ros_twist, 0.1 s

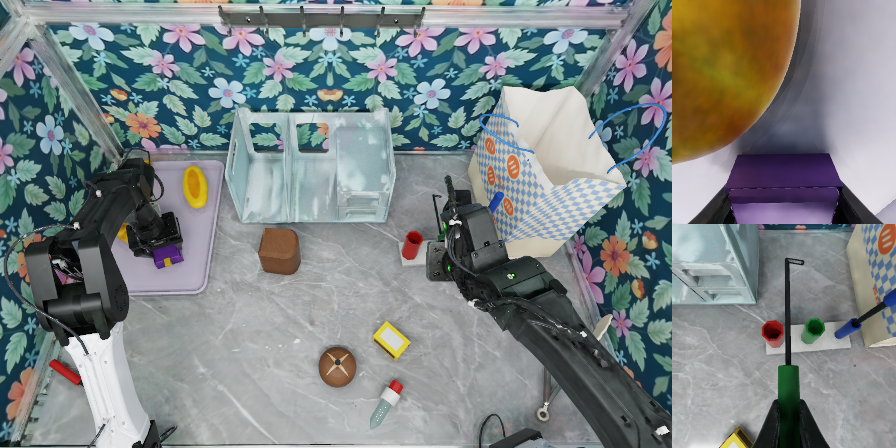R 341 -211 201, 64 0 -77, 1 -100 0, 14. L 441 379 20, 0 -1 -100, 37 -93 1, 59. Camera -5 -2 853, 53 -1 -85, 0 -100 1

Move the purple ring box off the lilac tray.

right_twist: {linear: {x: 0.000, y: 0.000, z: 0.000}, angular: {x: 0.00, y: 0.00, z: 0.00}}
right_gripper: {position: 0.000}
left_twist: {linear: {x: -0.044, y: -0.047, z: 0.114}, angular: {x: -0.02, y: -0.02, z: 0.18}}
left_gripper: {position: 0.048}
